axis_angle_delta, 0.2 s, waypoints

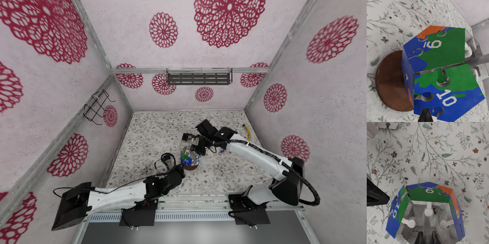R 238 8 197, 12 53 -84, 97 -22 0, 10. L 173 63 119, 74 -48 -47, 1 -70 71, 0. Camera -56 59 799, 64 0 -77, 0 -100 0

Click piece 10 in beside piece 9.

right position: -0.7 -0.9 -1.8; rotation: -0.82 0.58 0.00 4.8; gripper: 0.0
left position: 0.9 -0.9 -0.3; rotation: -0.92 -0.24 -0.31 1.0
